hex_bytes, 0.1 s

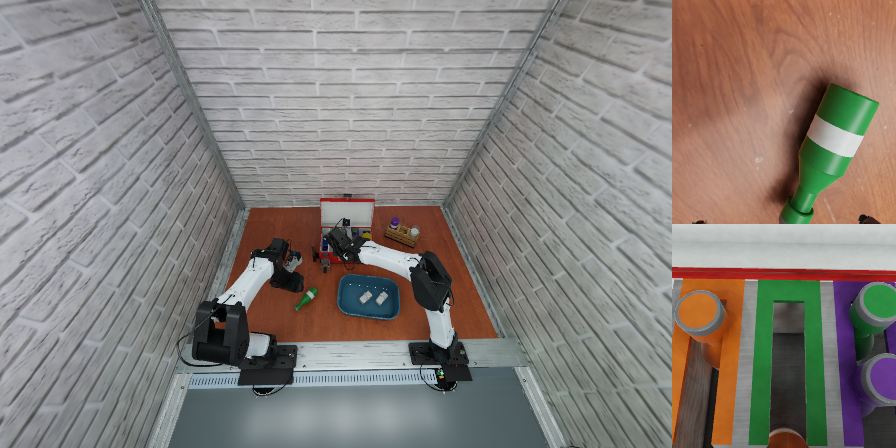R 42 784 526, 2 72 70, 100 -1 -2, 23. L -162 815 345, 25 97 4, 92 -23 -32, 62. Camera 906, 0 77 63, 100 0 0

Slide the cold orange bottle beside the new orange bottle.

8067CC809800800800FFF80080080080080080057C
